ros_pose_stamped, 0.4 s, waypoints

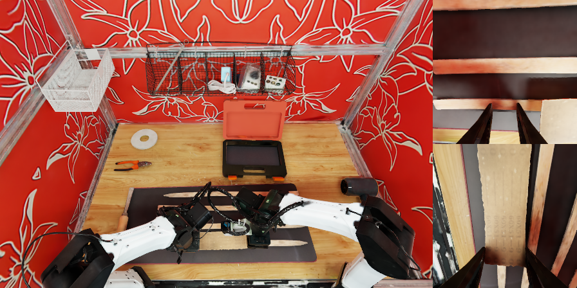R 164 -42 50, 0 15 -99, 100 0 0, 58. L 155 182 20, 17 4 -98, 0 -100 -4, 37. Camera -124 69 875, 65 0 -76, -1 -100 -1
right_pose: {position: {x: 0.1645, y: -0.0423, z: 0.0505}, orientation: {x: -0.706, y: -0.704, z: -0.053, w: 0.051}}
right_gripper: {position: 0.0576}
left_pose: {position: {x: 0.1552, y: 0.1817, z: 0.0203}, orientation: {x: -0.996, y: 0.003, z: -0.087, w: 0.021}}
left_gripper: {position: 0.0368}

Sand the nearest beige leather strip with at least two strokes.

right_pose: {position: {x: 0.1623, y: -0.0594, z: 0.0326}, orientation: {x: -0.708, y: -0.703, z: -0.048, w: 0.049}}
right_gripper: {position: 0.0422}
left_pose: {position: {x: 0.1590, y: 0.1770, z: 0.0109}, orientation: {x: -0.995, y: 0.002, z: -0.095, w: 0.012}}
left_gripper: {position: 0.0370}
